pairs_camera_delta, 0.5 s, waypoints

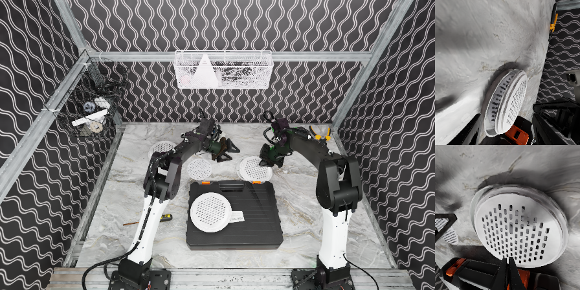R 191 81 976, -40 47 78, 85 52 12, 4. L 73 41 1025, 84 30 46, 54 -58 -61, 60. Camera 879, 0 -64 -77

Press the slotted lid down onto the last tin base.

R: position x=+6 y=+19 z=+15 rotation rx=+0.0 ry=+0.0 rz=+0.3 grip=-1 | L: position x=+3 y=+10 z=+10 rotation rx=-0.1 ry=-0.2 rz=+0.0 grip=-1
